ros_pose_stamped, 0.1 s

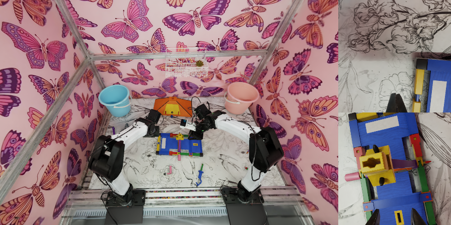R 307 -56 115, 5 48 -88, 97 -25 -8, 34. L 347 184 89, 38 5 -92, 1 -100 -6, 0. Camera -118 65 872, 63 0 -78, -2 -100 -2
right_pose: {position: {x: 0.3069, y: -0.0563, z: 0.1148}, orientation: {x: -0.771, y: -0.586, z: -0.171, w: 0.181}}
right_gripper: {position: 0.0337}
left_pose: {position: {x: 0.3469, y: 0.1835, z: 0.0890}, orientation: {x: -0.980, y: 0.002, z: -0.195, w: 0.028}}
left_gripper: {position: 0.0000}

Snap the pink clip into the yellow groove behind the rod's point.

right_pose: {position: {x: 0.2748, y: -0.0600, z: 0.1161}, orientation: {x: -0.841, y: -0.497, z: -0.154, w: 0.149}}
right_gripper: {position: 0.0340}
left_pose: {position: {x: 0.3308, y: 0.1768, z: 0.0745}, orientation: {x: -0.990, y: 0.041, z: -0.138, w: -0.005}}
